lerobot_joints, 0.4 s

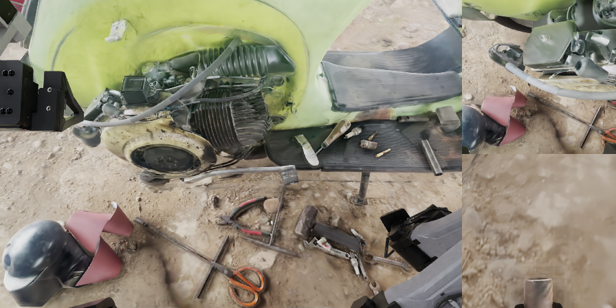R joints -51 147 40 58 -3 16, 251 -503 30, 45 -48 -75, -86 -45 -23, 19. L joints 14 76 98 -85 7 11, 268 257 506, 45 0 -89, 1 -100 0, 92. Camera 55 0 755, 52 0 -86, 0 -100 0
{"right_j1.pos": -51.2, "right_j2.pos": 146.7, "right_j3.pos": 40.4, "right_j4.pos": 58.0, "right_j5.pos": -3.5, "right_j6.pos": 16.2, "right_grip.pos": 20, "left_j1.pos": 13.6, "left_j2.pos": 75.8, "left_j3.pos": 98.0, "left_j4.pos": -85.1, "left_j5.pos": 6.8, "left_j6.pos": 11.4, "left_grip.pos": 100}

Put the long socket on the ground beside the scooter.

{"right_j1.pos": -51.3, "right_j2.pos": 151.1, "right_j3.pos": 43.3, "right_j4.pos": 61.3, "right_j5.pos": -6.3, "right_j6.pos": 16.0, "right_grip.pos": 5, "left_j1.pos": 13.6, "left_j2.pos": 75.8, "left_j3.pos": 98.0, "left_j4.pos": -85.1, "left_j5.pos": 6.8, "left_j6.pos": 11.4, "left_grip.pos": 100}
